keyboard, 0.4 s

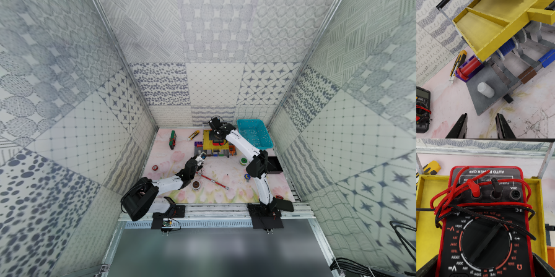R 71 677 579, -1 81 59, 100 -2 5, 84. L -75 758 440, 20 36 91, 76 53 -38, 32. Camera 887, 0 77 63, 100 0 0

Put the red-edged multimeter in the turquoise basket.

R> d106 f13 w7 x41 L> d82 r29 s28 i5 e12 j25 x1
